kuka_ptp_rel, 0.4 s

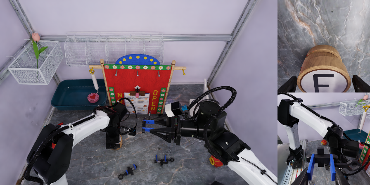R joints 29 56 54 -12 -51 -6, 196 -51 353, 16 98 -14, 98 -18 -10, 38. L joints -33 105 74 -57 0 54, 280 122 61, 1 -1 -100, -100 -4 -1, 89. Camera -57 18 817, 66 -4 -75, -3 -100 2

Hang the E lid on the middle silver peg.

R: GRIP(24.5)
L: PTP_REL {A1 0.02, A2 -0.08, A3 -0.17, A4 0.16, A5 0.23, A6 0.02}
L: GRIP(64.4)
